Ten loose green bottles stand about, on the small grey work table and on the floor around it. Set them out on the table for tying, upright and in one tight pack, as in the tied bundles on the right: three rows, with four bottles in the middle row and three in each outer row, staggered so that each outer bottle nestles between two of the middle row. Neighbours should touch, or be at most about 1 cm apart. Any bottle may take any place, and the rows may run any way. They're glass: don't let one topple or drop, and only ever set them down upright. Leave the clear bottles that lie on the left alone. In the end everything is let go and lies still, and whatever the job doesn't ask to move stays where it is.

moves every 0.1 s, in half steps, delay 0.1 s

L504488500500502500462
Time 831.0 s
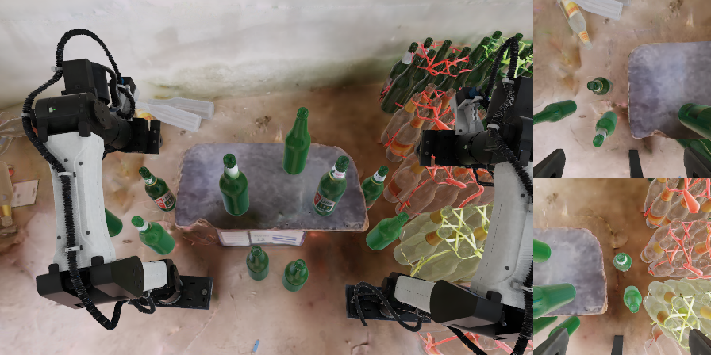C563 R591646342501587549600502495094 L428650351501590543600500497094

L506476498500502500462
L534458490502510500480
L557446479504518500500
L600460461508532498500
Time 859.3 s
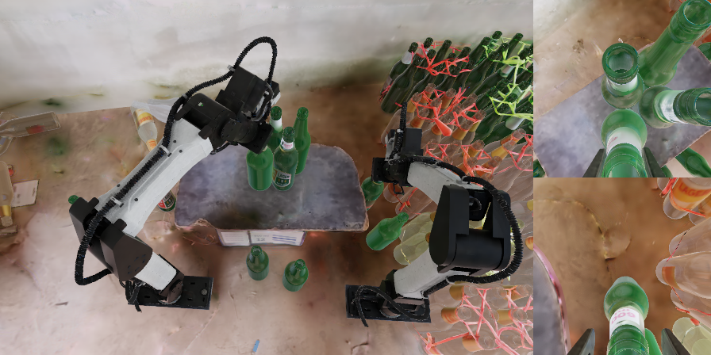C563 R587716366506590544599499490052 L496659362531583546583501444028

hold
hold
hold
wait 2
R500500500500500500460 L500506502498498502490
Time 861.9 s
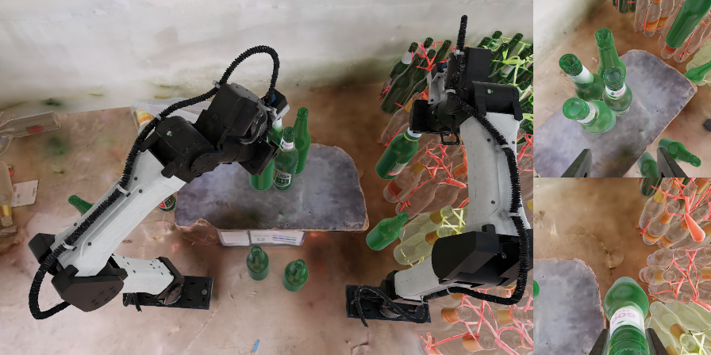C563 R589651365507587549599498489028 L499645336549574546567501426052

R359470448494454508490 L484626361490538510500
R336494460496446508490 L487644394492532506500
R332498468504444510490 L498642420498528500500
R345504477508450508490 L503644444500522496500
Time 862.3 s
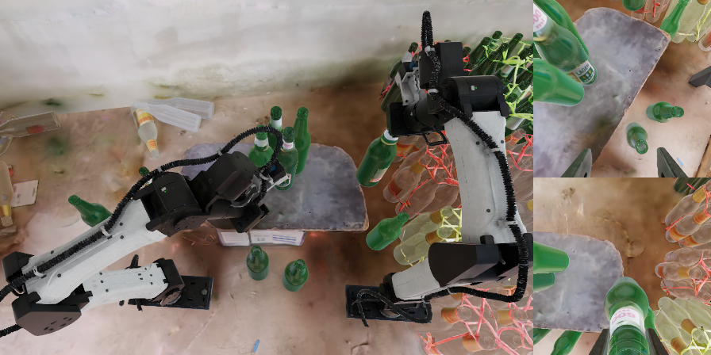C563 R565651360494590543599499516028 L496668316550580532552501414052

R357510483510454508490 L508642452502520492500
R375502492514462509490 L508628466502516490500
R388498503517468511490 L511614471503514488500
R408498508517474511490 L513590481503510488500
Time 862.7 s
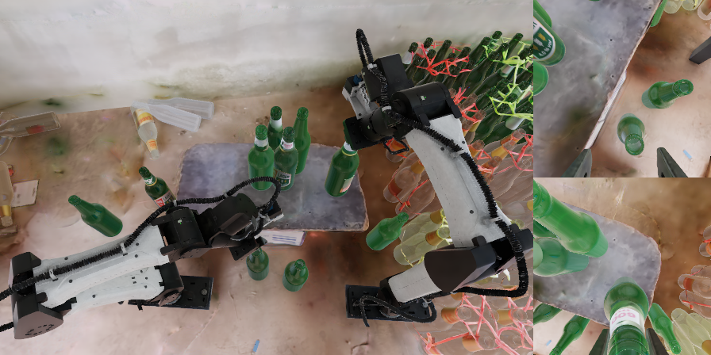C563 R545656357485591539592499538028 L495692309551582527544501410052

R418500510515478511490 L513574483503510488500
R436502511510484510490 L512550489504506490500
R448500510508488508490 L508536492502506490500
R464494510508492510490 L506522494500504494500
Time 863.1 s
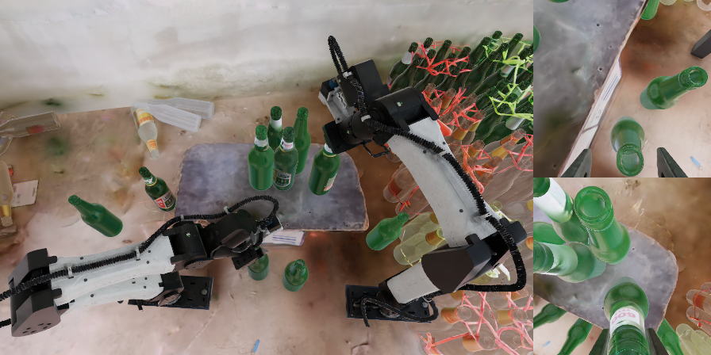C563 R536658357481590539589499546028 L497702308555579526542501409052

R476488507508496510490 L500518494
R482484505510496510490 L496516492
R484484505508496510490 L492520490
R484484503508496510490 L490522490
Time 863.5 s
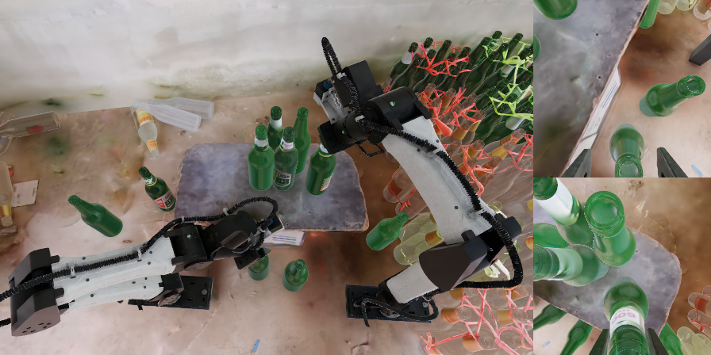C563 R535659358480590539588499547028 L498701308558577527542501409052

R484484503508496510490 L487522489496502504500
R484486503508496508490 L490520490
R488484499506498508490 L492512492
R492484496506498506490 L498502496
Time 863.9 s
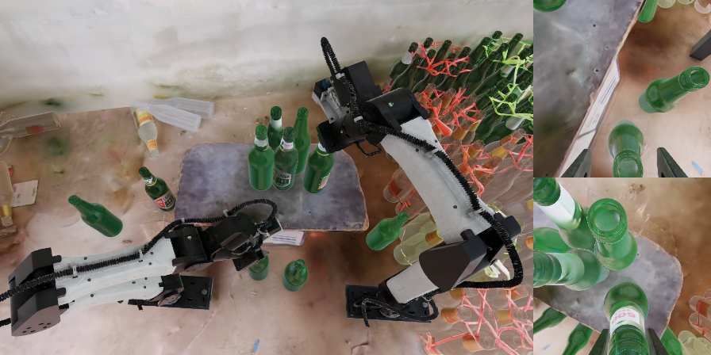C563 R533659359478589540588500548028 L497704307556579526541500409052

R498484496504500504490
R502486496
R502488496
R502492496
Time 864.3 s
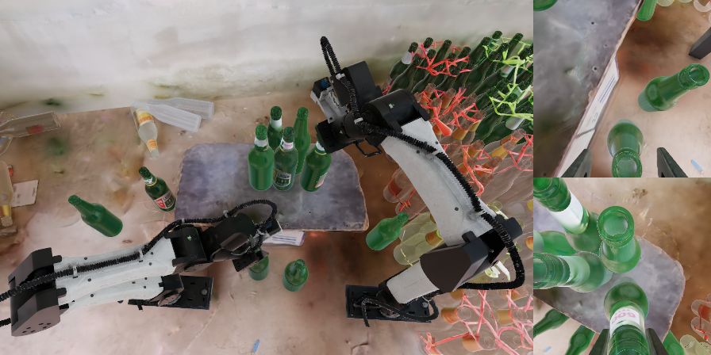C563 R533658359477588541588501548028 L497704307557578525541500409052

R502494498
hold
hold
hold
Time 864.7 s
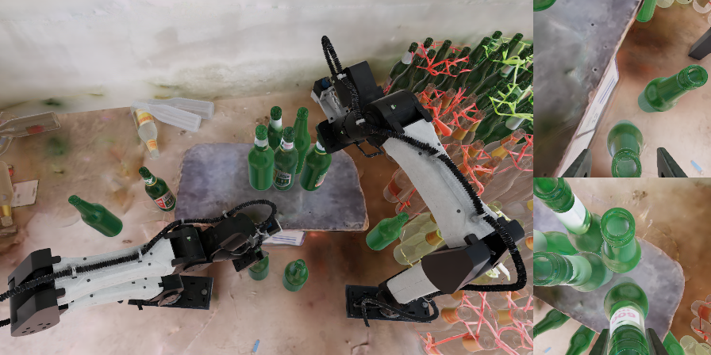C563 R533657358476588542587501548028 L497704307557578525541500409052

R494502504498500500490 L494518498496500508500
R488506507498498500490 L492534494493500516500
R481510513498496498490 L486556493489500525500
R473512517496496498490 L482570491487500531500
R473514521 L482562493487500529500
R477518521496498498490 L486548493491500522500
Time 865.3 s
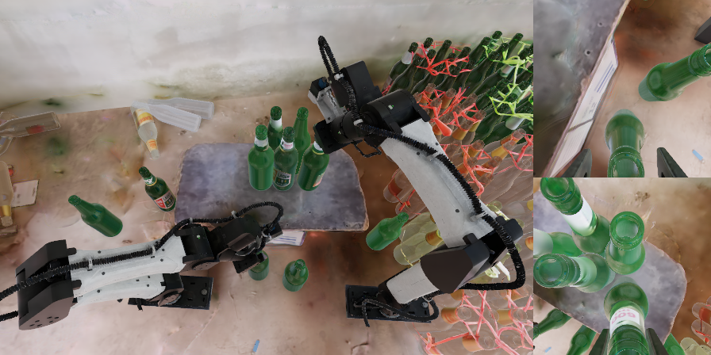C563 R530657359475587542586500550028 L495712306546586520540500408052

R487520517494498498490 L492526496495500512500
R491516514 L496516498496500508500
R491514514 L498510500
R491512514 L498508500
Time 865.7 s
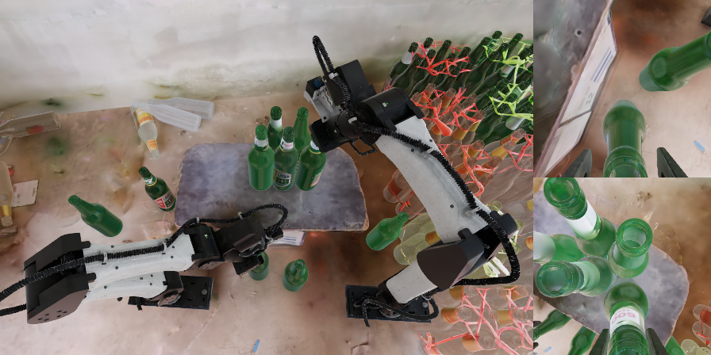C563 R529658359475588541586501551028 L494715305543588519540500408052

R493512514 L498508500
R494512510 L498506500
R498508504 L498504500
L500502502
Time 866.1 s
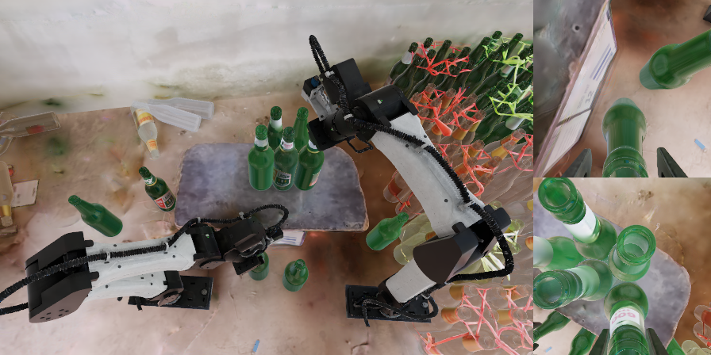C563 R528659361476589539586501551028 L494716305542589518540500408052

hold
hold
L502496502
L502496500
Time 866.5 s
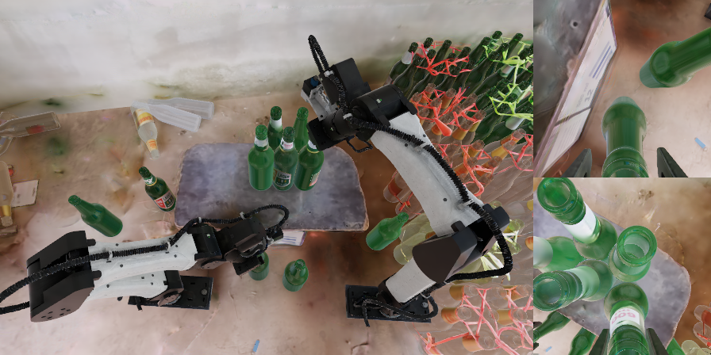C563 R528659361476589539586501551028 L493716305541589518540500408052

L502496500
R498506502 L502496502500500498460
R496510502498500498490 L502496502500500498460
R496514504 L502496500502500498467
R496516504496500496490 L502496500502500500472
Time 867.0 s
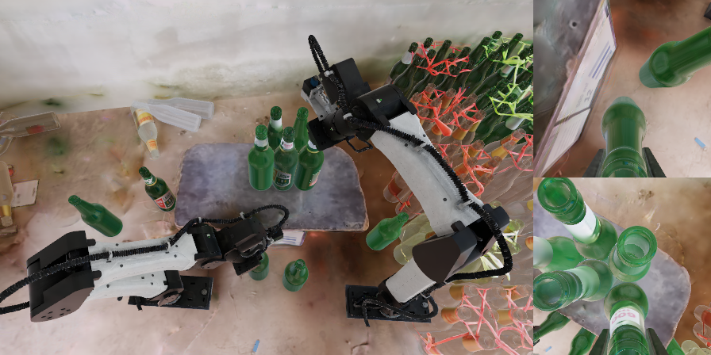C563 R528660361476589539586501551028 L493716305541589518540500408029

R498514504 L502496502500500500472
R500508502 L502496502500498498472
R502504500500502498525 L502484502
R502504500500502498525 L502470500
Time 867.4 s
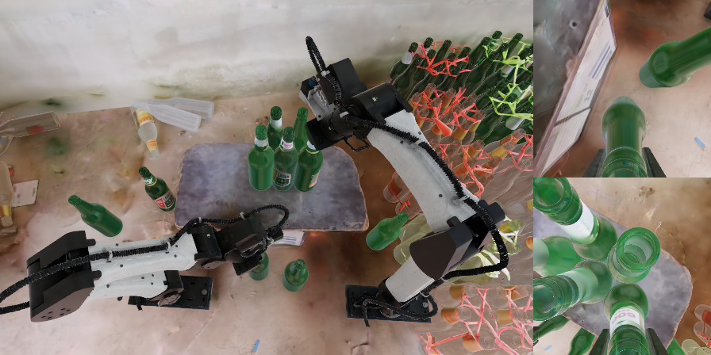C563 R528661361476589538586501551030 L493716305541589518540500408029

R502504500500502498522 L502436502
R506516492494502496500 L504402502
R507508488496502496500 L510366504504500494490
R508494490500502498500 L508350504504500492490
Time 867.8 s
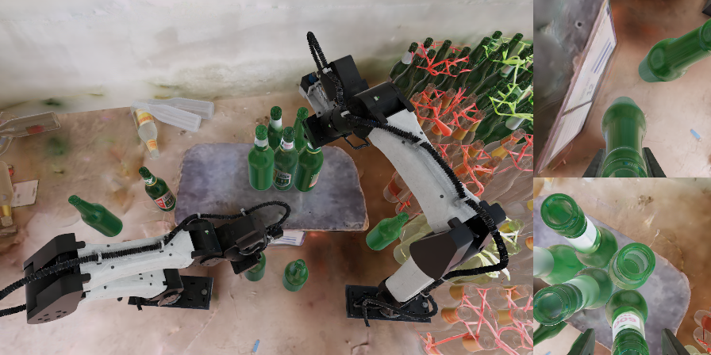C563 R527659363475588541586501551052 L493706305539590517540500408029

R510464490516504507500 L496352500
R512434489533506517500 L482362497502498500490
R541420478533512517500 L472368491500496504490
R567424471527518511500 L468368491500496504490
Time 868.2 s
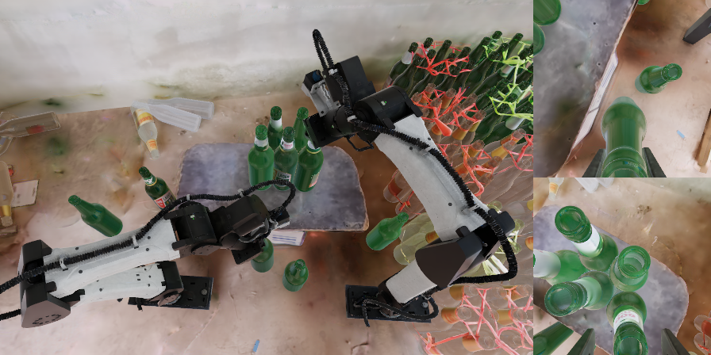C563 R528651361470581550586501551052 L495683305543589518540500408029

R604458463514528503500 L462364494500492504490
R636500456502536498500 L458366496500492504490
R654544447494542496500 L448380504500484506490
R656564443494546494500 L441392513498478508490
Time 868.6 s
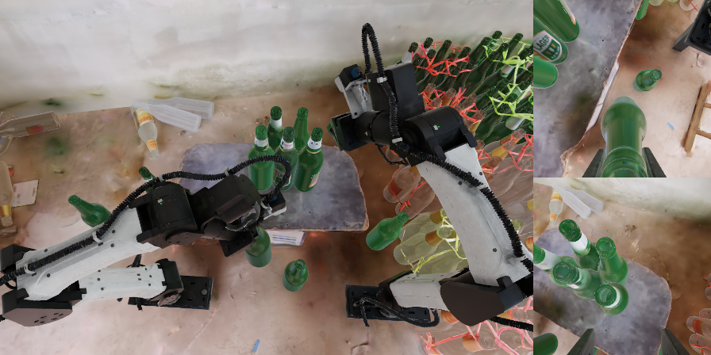C563 R545643355474575561592501538052 L492659304544587519540500408029

R641590441494544494500 L430414553498458508490
R628600450496544496500 L426432590498440506490
R616616461498544496500 L430462625498428506490
R609622467500542498500 L441482643498426504490
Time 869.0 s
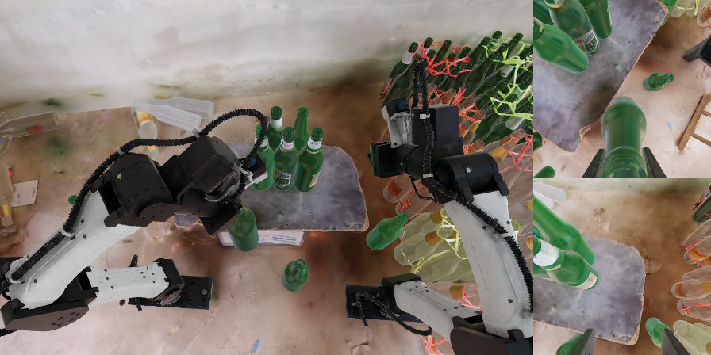C563 R566658344489577562599501516052 L481647316536589529563500423029

R601628471502542498500 L453500654500434502490
R597628475504542496500 L461506660504442498490
R589626480506540496500 L474506667510452496490
R587626482506540496500 L488500677516460493490
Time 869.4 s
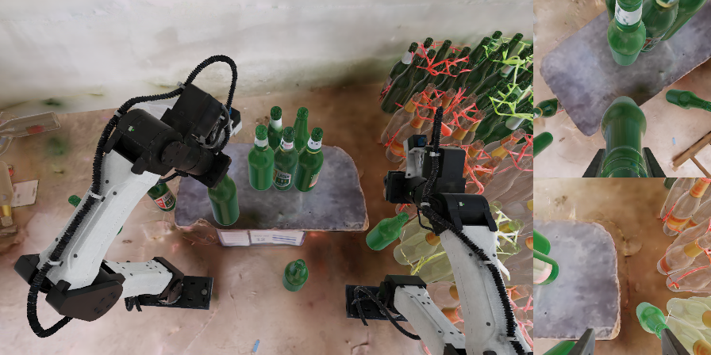C563 R581680338502579562600502495052 L472651339519593532586500449029

R581616484506536496500 L508498680520470491490
R573604487508534496500 L520498679522478491490
R560584491508528496500 L539500654522488491490
R550570494508522494500 L552498634520496493490
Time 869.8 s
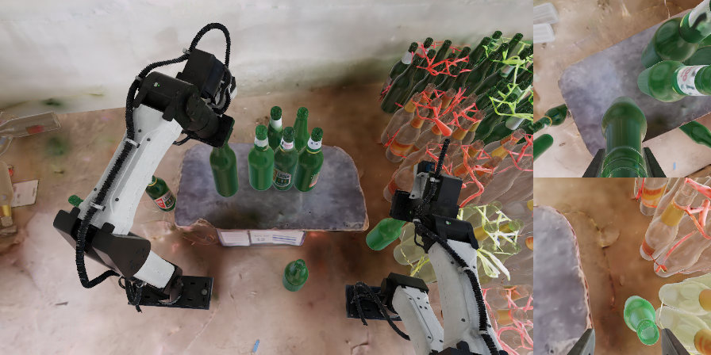C563 R591698334512579560598502478052 L473656363515592535592500460029

R540550498506518494500 L561494599520502493490
R532540497506514496500 L562492575518506493490
R524528495502512496500 L554488550516506495490
R518526491498510496500 L546484536514506495490
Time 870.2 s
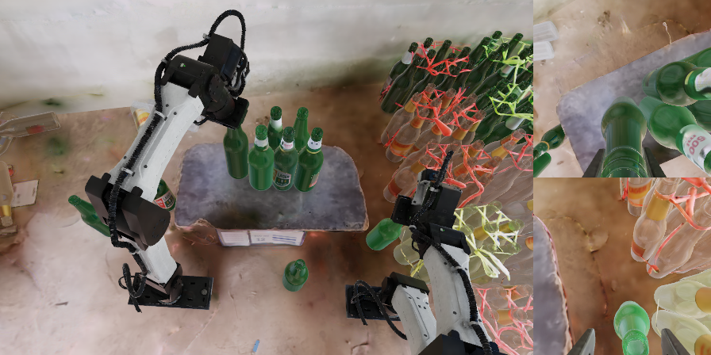C563 R595702335517576563596501472052 L481659373517592536591500458029

R512522489496506498500 L529480531516502495490
R509524488496506498500 L515480525514500495490
R509526486494506498500 L511480524514498495490
R509526486494506498500 L511478524514498495490
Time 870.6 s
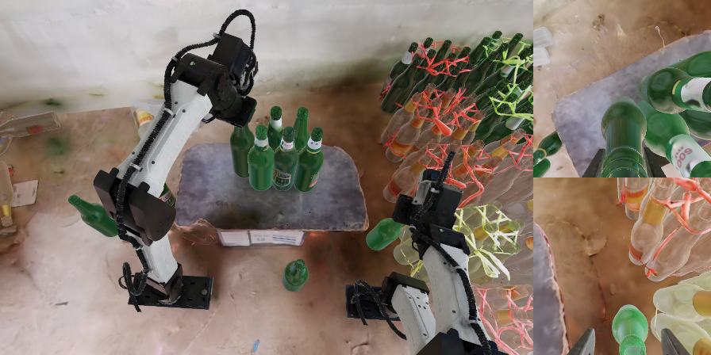C563 R596702335517575564596501472052 L483659374518591536590500456029

R507522486494506498500 L511478526514498495490
R508514490496504498500 L511480526514498495490
R506506496 L511480524514498495490
R504502498 L509486518510498496490
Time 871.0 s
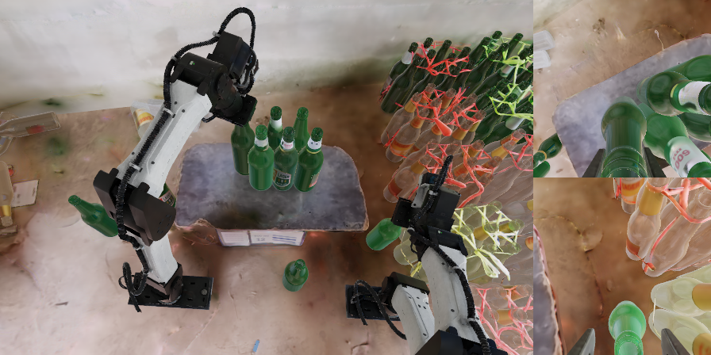C563 R597705333519577561595500470052 L484658376519590539590500456029

L505492512506498498490
L500496506
L498498504
hold
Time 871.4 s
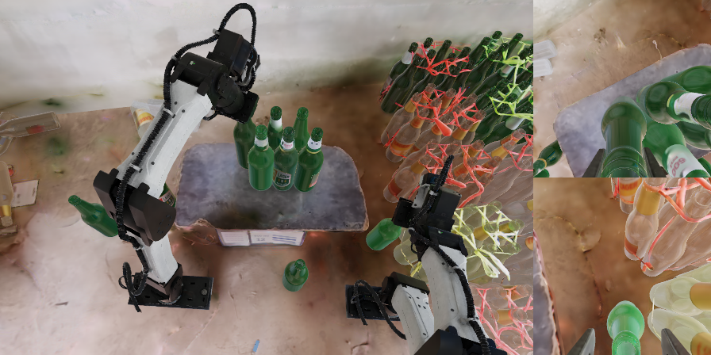C563 R597705333520577561595500470052 L485657377520589542590501456029

hold
hold
hold
R498518494492500502500 L506506496498502502490
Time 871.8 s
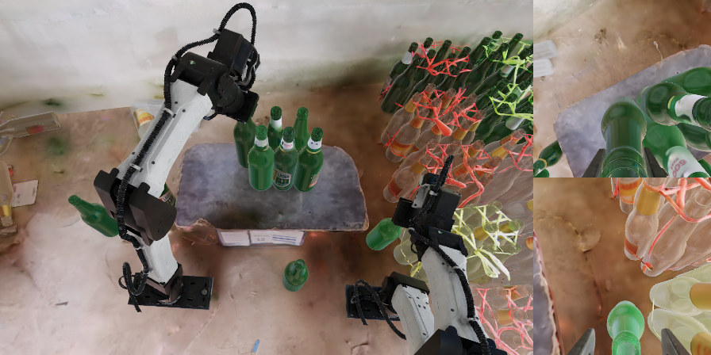C563 R597705333520577561595500470052 L485657377520589542590500457029

R496534490484500505500 L514512493496504502490
R493554484474500509500 L518516493496506502490
R493564480468500509500 L520516491496506502490
R493554482474500509500 L514512493
R495536488482500507500 L508508496
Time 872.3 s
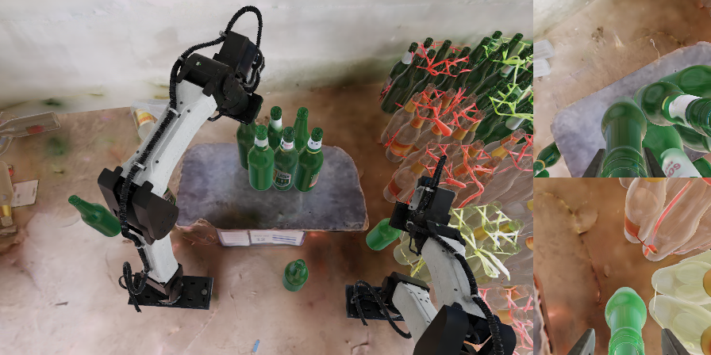C563 R596715330515587547595500470052 L488658377520589541589501454029

R498514496492500502500 L502508498
R498506498 L500508498
L500506498
L500506498
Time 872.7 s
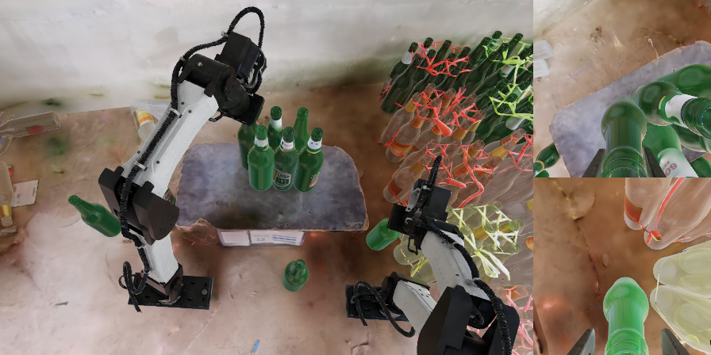C563 R596717330514588545595500470052 L488658376520589540589501454029

L500506498
L500506498
L500506498
L500506498
L500506498
L500506498
L500506498
L500506498
L500506498
L500504498
hold
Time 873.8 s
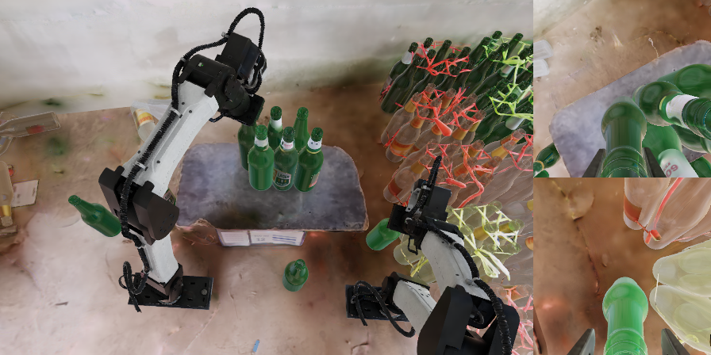C563 R596717330515588545595500469052 L488659377520589540589501454029

hold
hold
R500498500500500500460 L502506500
R500498500500500500460 L502510500496500500490
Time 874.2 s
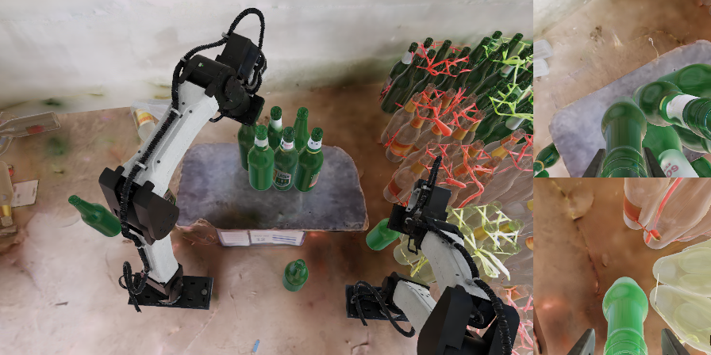C563 R596717329515588544595500469034 L488659377520589540589501454029

R500498500500500500467 L502512502
R500498502500500500473 L502510502496500502490
R500498502500500500473 L502506502
R500498502500500500473 L502504500
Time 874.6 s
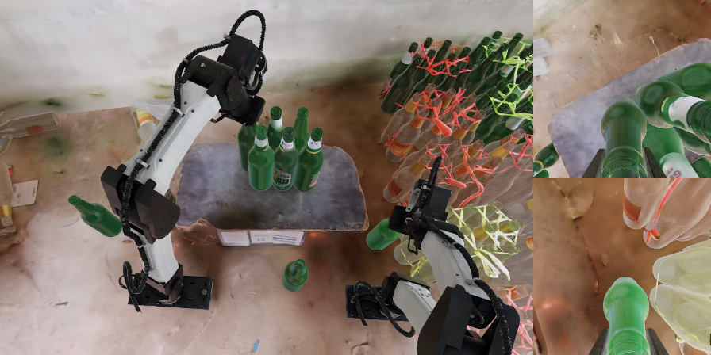C563 R596717329515588544595500469028 L488660377519590539589501454029

R500486500 L502504500498500500524
R500474500 L502504500498500500524
R500442502 L500504500496500500521
R502412508 L498508494494500502500
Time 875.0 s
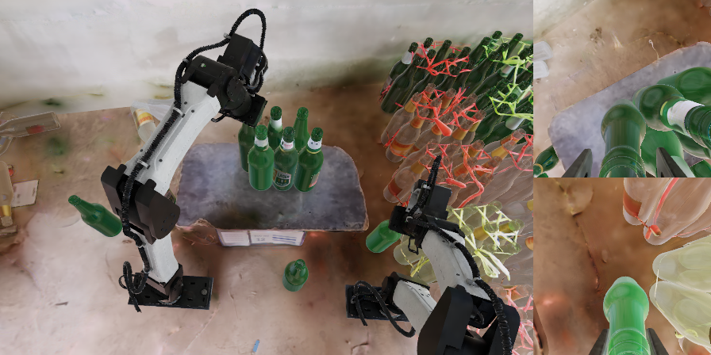C563 R595716327513591540595500469028 L489660378520589541589501454051

R505376516512500497490 L496494492496500500500
R507356522516498495490 L496482490498500500500
R505352518514498497490 L492454490508500494500
R500358510508498498490 L485436489513500487500
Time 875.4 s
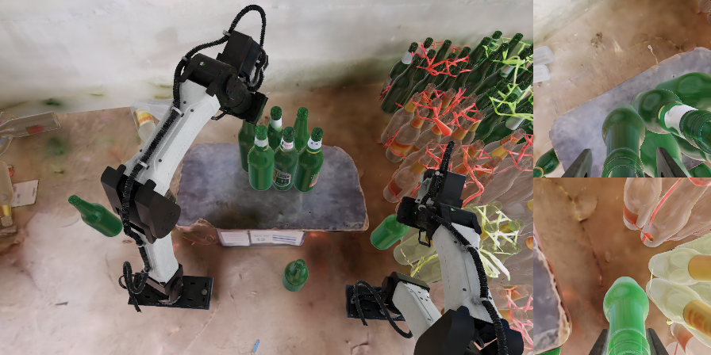C563 R596697330514589543595500469028 L490656379522587544589501454051

R498364504 L449440480512492489505
R496368502502496500490 L419430476514486489505
R498372504502496502490 L371444472512474491500
R496372506502494502490 L342472467506466496500
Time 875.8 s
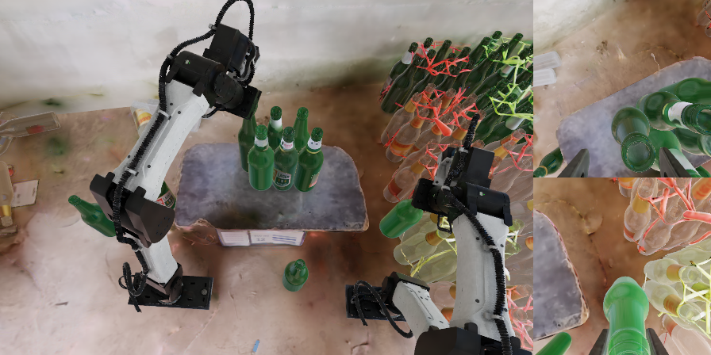C563 R596676331514589543595500469028 L480649378521584550592500461056

R492372510504492502490 L336514468502460498500
R491374514504490502490 L343540471502460498500
R469388515506480502490 L357564477502462498500
R447402514504470502490 L365572484506462498500
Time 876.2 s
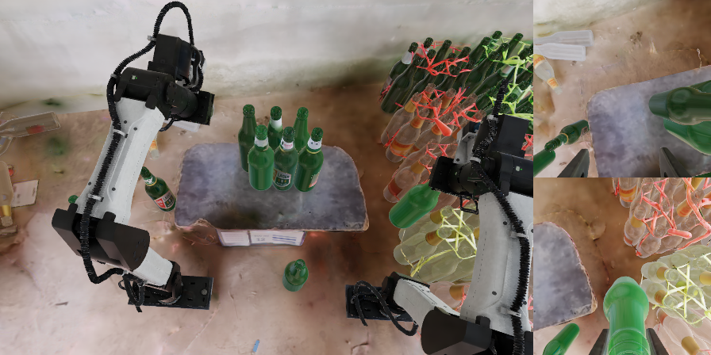C563 R597656333514589543595500469028 L453656373508585551599500485056

R400430509504450504490 L379584492510464498500
R366448504504436504490 L390594497512468497500
R344470497506424504490 L396598501514470497500
R338482496506422506490 L398600507516470499500
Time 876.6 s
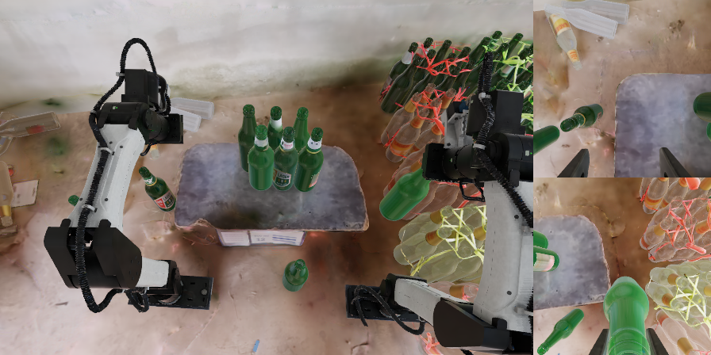C563 R579648333501590544600500498028 L433675370497587549600500506056

R338492498508424506490 L400598507518470499500
R338494500512426507490 L402596509518472501500
R336500506512430507490 L408586508518474501500
R336504514512434509490 L416582512516478501500
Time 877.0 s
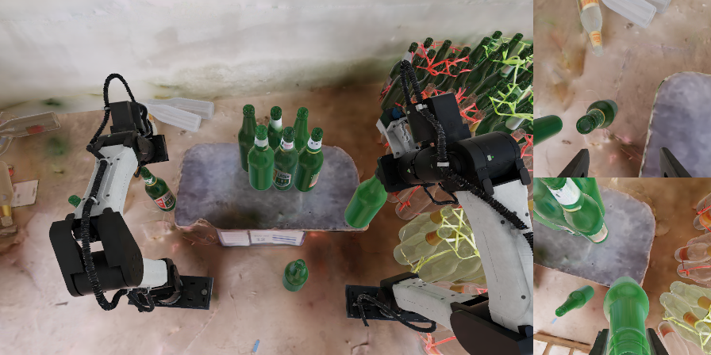C563 R554649329484591538592500539028 L417694368488586550597500524056

R331508528515442511490 L430576511512482501500
R328508538517448513490 L442570507510486502500
R332504548517458517490 L460550504508490502500
R338500554517466519490 L472534501508494500500
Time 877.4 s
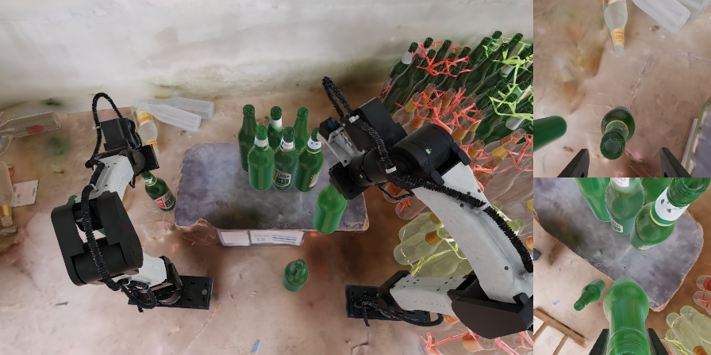C563 R531655330476593529577500564028 L407705369482584551594500534056

R355490561519476521490 L484520501506498500500
R367482562519482523490 L492516496
R391476561519488523490 L498514492
R407476558517492521490 L501516488
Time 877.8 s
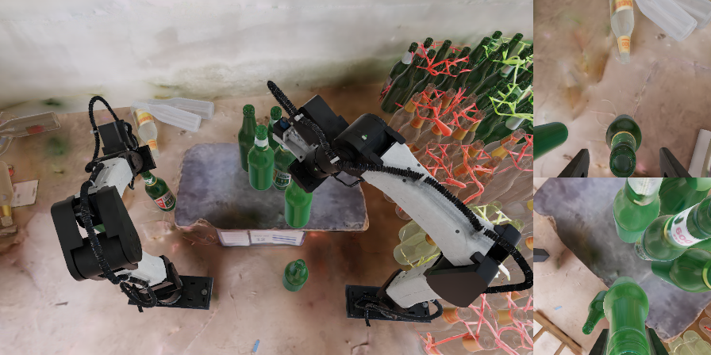C563 R513660337473592527570500571028 L405705371480582554594500535056

R428474547515494519490 L501518486
R440472539515494519490 L501520486
R453470526515496517490 L501516488
R461468520515496517490 L502508494
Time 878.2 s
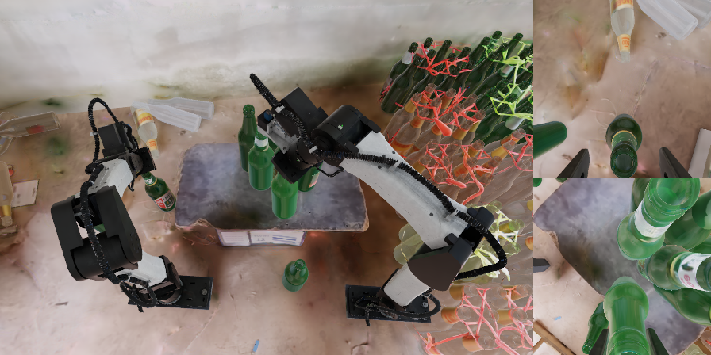C563 R508661341472592527570500572028 L405707369481583553593499536056

R465466516513496517490 L502504498
R467466518513496517490
R467466518513496517490
R467468516513496517490
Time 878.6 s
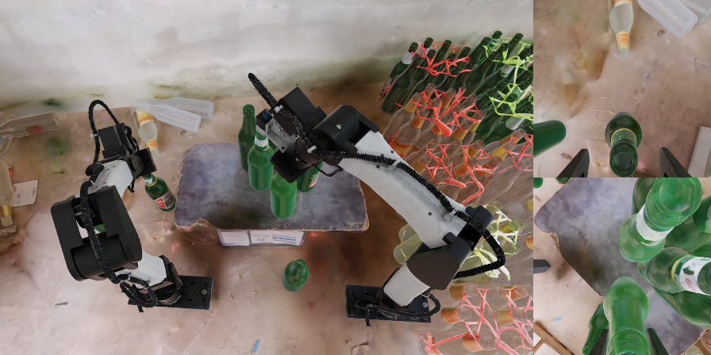C563 R508661342471592528570500572028 L405708369482583553594499535056

R469472515513496515490
R473478513511496514490
R480482509507496512490
R488486505504498508490
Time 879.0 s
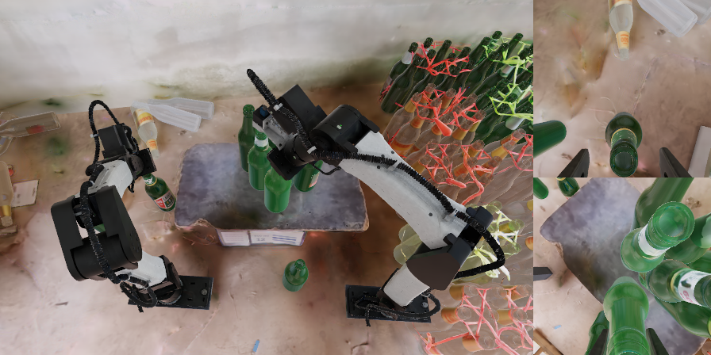C563 R504658343466589531569500573028 L405708369482583553594499534056

R494490502
R500494500
R502496500
hold
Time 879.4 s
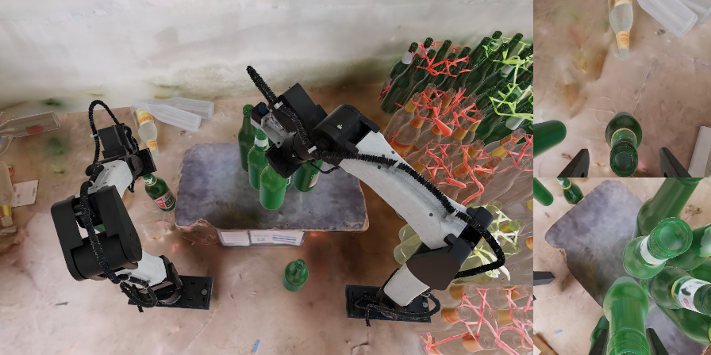C563 R503658344464588532568501573028 L405708369482583553594499534056

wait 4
R500504508 L502516496494500498500
R499510518498504498490 L502532494490500496500
R497512522 L504550490484500495500
R495516524 L503556488482500495500
R497520522496504496490 L502546490486500495500
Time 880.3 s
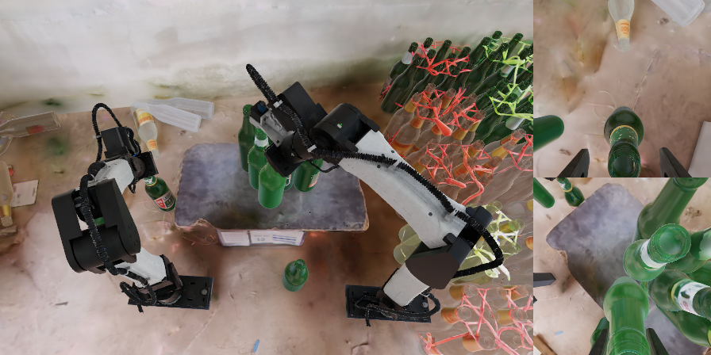C563 R503657345464587532568501573028 L405715367484587547594499534056

R501520518496504494490 L500534492490500496500
R501518514496504496490 L500516498
R504514510 L500504500
R504516510496502496490
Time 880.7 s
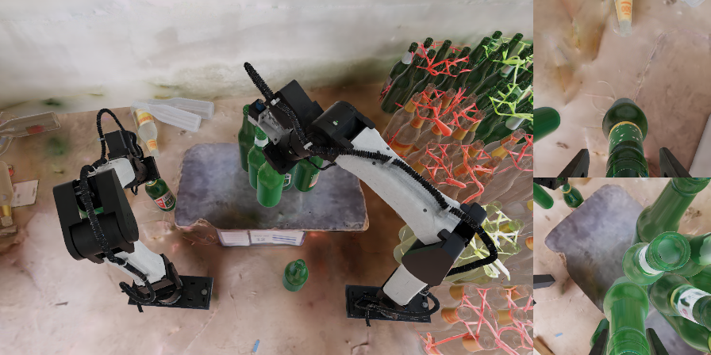C563 R502658346464588532569502573028 L405719366485589543594499535056

R504514508
R504514508
R504510504
R504506502
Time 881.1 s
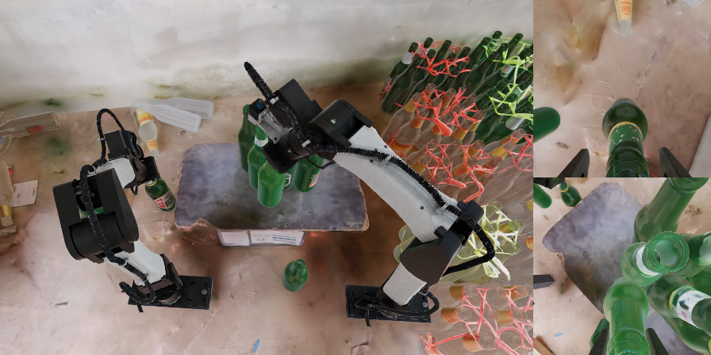C563 R502659347465588531570502572028 L405719366485589543594499535056

hold
hold
hold
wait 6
R500508498 L500498502500500500460
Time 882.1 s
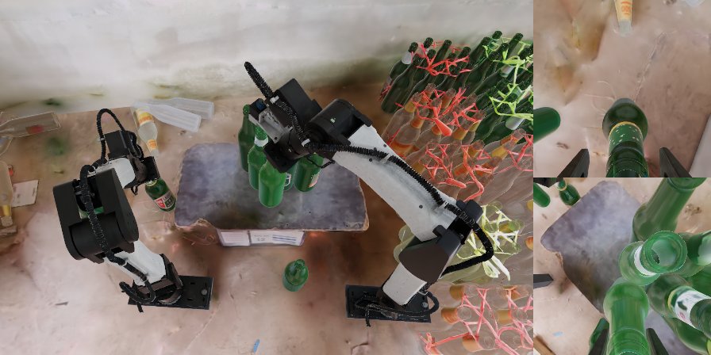C563 R503659347465589531569502572028 L405719366485589543594499535056

R498512500498500496490 L500498502500500500460
R496516502 L500498502500500500463
R496518502 L498498500500500500473
R496514502 L498498500500500500472
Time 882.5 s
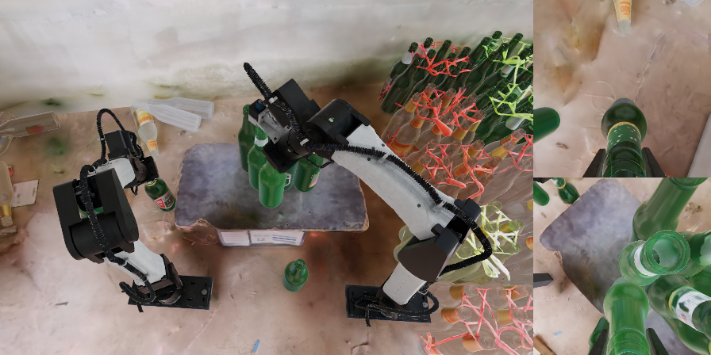C563 R502661347466589530569502572028 L406719366486589543594499534028

R498508500 L498498500500500500472
R498508500500500498525 L500486500
R498508500500500498525 L500472502
R498508500500500498522 L500436500
